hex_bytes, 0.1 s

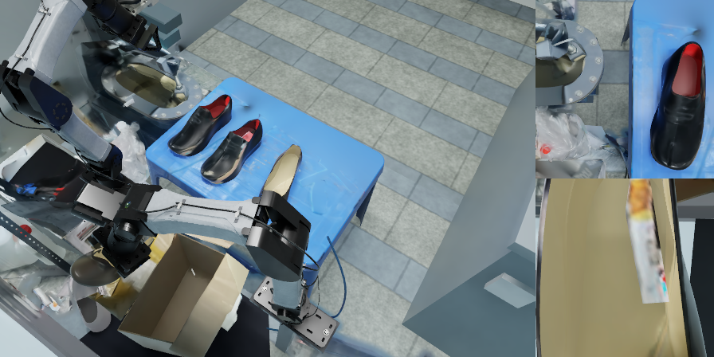R -314 770 282, -46 88 -12, 72 30 -63, 64. L -307 625 822, 29 87 40, 83 -2 -56, 92. Camera 943, 2 84 54, 100 -2 0

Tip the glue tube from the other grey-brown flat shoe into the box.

8008008007FF7F27FFC04800800800800800800000
